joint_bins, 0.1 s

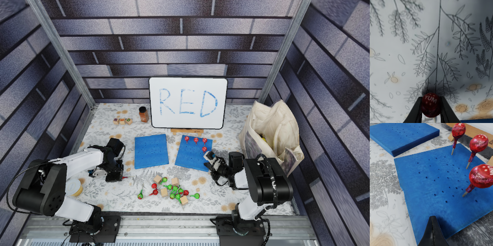R joints 2 90 12 37 -41 -33, 275 -182 31, 53 68 -51, 80 -60 4, 0. L joints -13 85 40 -44 2 -108, 210 252 18, 1 -3 -100, 100 9 0, 24. Camera -142 -76 873, 64 0 -77, 0 -100 0

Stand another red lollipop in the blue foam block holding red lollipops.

128 128 128 129 128 128 0 128 127 129 126 128 128 0
